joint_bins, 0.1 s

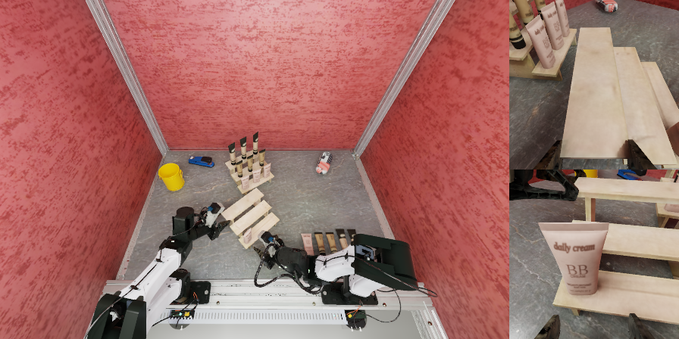R joints 74 91 18 47 24 9, 164 21 77, 60 69 -40, 76 -65 2, 55. L joints -9 51 13 8 36 20, 251 166 118, 59 -68 -43, -75 -66 0, 51. Camera -120 50 894, 63 -1 -78, 0 -100 1

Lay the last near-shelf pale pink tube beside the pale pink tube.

129 132 128 133 129 127 151 128 128 128 128 128 128 117
